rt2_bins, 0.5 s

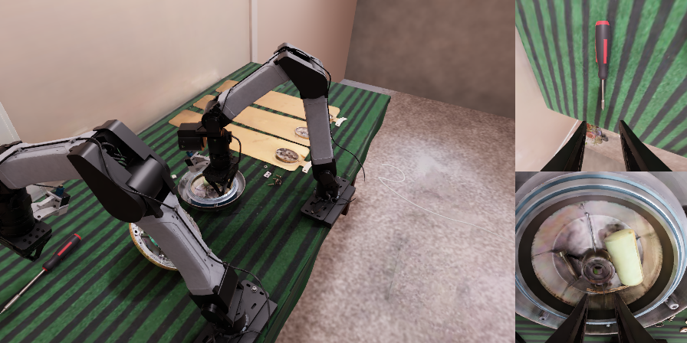R 257 -75 39, -3 -1 -100, 14 -99 1, 37. L 418 386 123, 27 10 -96, -94 -18 -29, 46. Camera -240 488 700, 43 -65 -63, -83 -56 0

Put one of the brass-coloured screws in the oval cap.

0 98 77 150 132 120 199 185 128 128 128 128 128 128 133
